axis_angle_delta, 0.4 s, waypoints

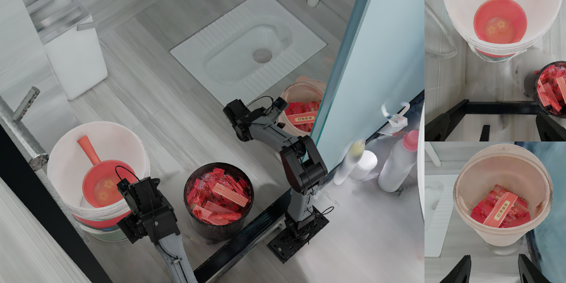R 300 -397 336, 0 -83 -56, -100 2 -2, 51. L 273 167 506, 48 1 -87, 1 -100 0, 92. Camera -224 349 1874, 35 -31 -89, -66 -75 0

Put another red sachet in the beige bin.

right position: -1.2 6.2 -2.7; rotation: 0.17 0.33 0.93 31.2; gripper: 5.2
left position: 0.0 0.0 0.0
